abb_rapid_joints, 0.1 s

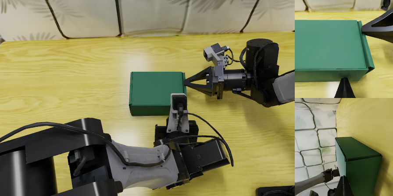R joints 15 110 37 39 -64 57, 309 -69 69, 13 96 -24, -3 -24 -97, 0. L joints -76 113 55 -6 -55 -61, 227 -23 35, 86 -5 -51, -5 -100 1, 0. Camera 5 65 635, 42 -3 -91, -5 -100 1
T_ROB_R: MoveAbsJ [14.7,109.8,36.6,38.7,-63.7,57.0], vmax, fine, tool0;
T_ROB_R: g_MoveTo 0.0;
T_ROB_L: MoveAbsJ [-76.4,112.7,54.6,-5.9,-54.8,-60.8], vmax, fine, tool0;
T_ROB_L: g_MoveTo 0.0;

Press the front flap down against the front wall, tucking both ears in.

T_ROB_L: MoveAbsJ [-75.9,113.1,52.6,-4.4,-54.9,-59.9], vmax, fine, tool0;
